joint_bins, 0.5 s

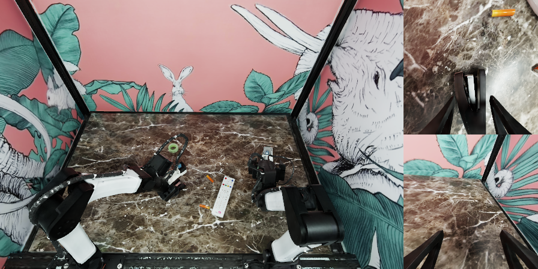R joints 5 90 21 45 23 -2, 376 -340 91, 86 -33 -38, -28 -94 20, 93. L joints -37 98 50 -16 4 11, 283 62 31, 28 -33 -90, -77 -64 0, 56. Camera -122 -56 882, 63 0 -77, 0 -100 1

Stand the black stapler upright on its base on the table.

128 128 128 128 128 128 255 128 128 127 128 128 128 118
